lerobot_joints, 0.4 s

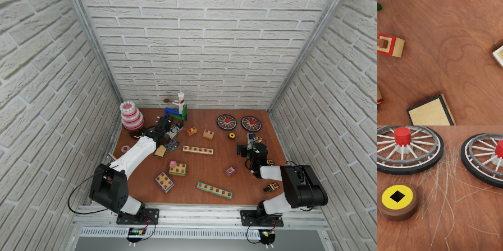R joints 3 88 23 42 2 -4, 390 -291 76, 91 1 -42, 5 -100 8, 93. L joints -22 86 67 -37 -6 26, 366 171 149, 54 -12 -83, -64 -70 -31, 93. Camera -115 67 889, 62 0 -79, 1 -100 1
{"right_j1.pos": 3.0, "right_j2.pos": 88.0, "right_j3.pos": 22.5, "right_j4.pos": 41.6, "right_j5.pos": 1.8, "right_j6.pos": -3.9, "right_grip.pos": 100, "left_j1.pos": -22.4, "left_j2.pos": 86.3, "left_j3.pos": 66.8, "left_j4.pos": -36.6, "left_j5.pos": -5.8, "left_j6.pos": 26.3, "left_grip.pos": 100}

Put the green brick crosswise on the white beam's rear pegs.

{"right_j1.pos": 3.0, "right_j2.pos": 88.0, "right_j3.pos": 22.5, "right_j4.pos": 41.6, "right_j5.pos": 1.8, "right_j6.pos": -3.9, "right_grip.pos": 100, "left_j1.pos": -31.2, "left_j2.pos": 93.8, "left_j3.pos": 74.5, "left_j4.pos": -51.8, "left_j5.pos": -7.7, "left_j6.pos": 33.7, "left_grip.pos": 95}
